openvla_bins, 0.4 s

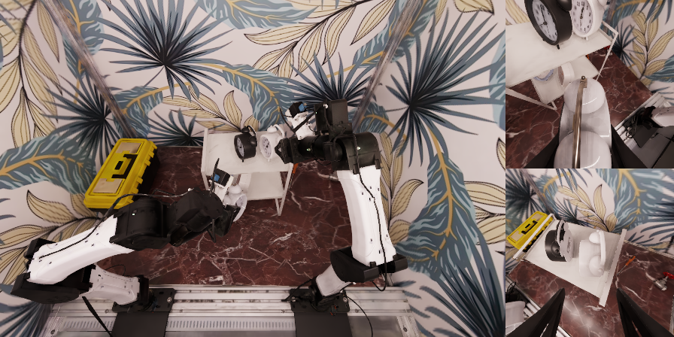R 104 -65 633, -44 -10 89, 87 -28 40, 68. L -64 105 582, 47 -10 88, 85 32 -42, 44. Camera 889, 1 -62 -78

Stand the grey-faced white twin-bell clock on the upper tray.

128 128 128 128 128 128 193 111 71 132 128 118 112 65
